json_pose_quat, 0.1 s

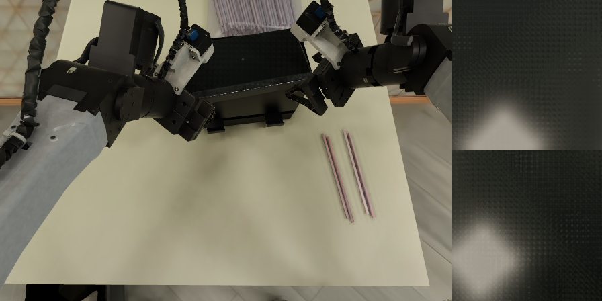R 432 -138 181, 41 50 -77, 79 -61 2, 91. L 392 65 166, 42 -42 -80, -66 -75 5, 91. Camera 111 28 641, 37 -5 -93, -3 -100 4
{"right": {"position": [0.432, -0.138, 0.181], "rotation": [0.141, -0.842, -0.416, -0.312], "gripper": 0.091}, "left": {"position": [0.392, 0.065, 0.166], "rotation": [0.132, 0.889, -0.330, 0.287], "gripper": 0.091}}

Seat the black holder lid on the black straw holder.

{"right": {"position": [0.428, -0.144, 0.177], "rotation": [0.151, -0.849, -0.409, -0.299]}, "left": {"position": [0.403, 0.074, 0.178], "rotation": [0.114, 0.889, -0.311, 0.316]}}
